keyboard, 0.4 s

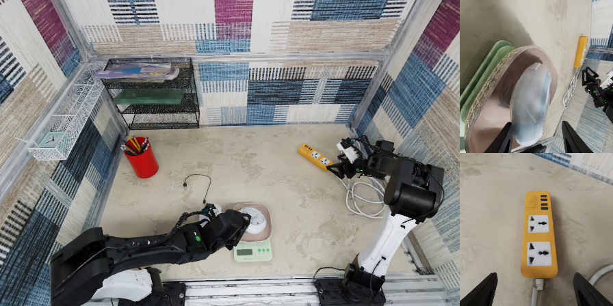R 432 810 614, -55 58 60, 75 2 66, 79. L 38 761 329, 53 63 56, 43 -77 46, 51. Camera 875, -1 77 64, 100 1 0

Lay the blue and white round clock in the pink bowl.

L> a11 r34 s11 e1 j1 x1
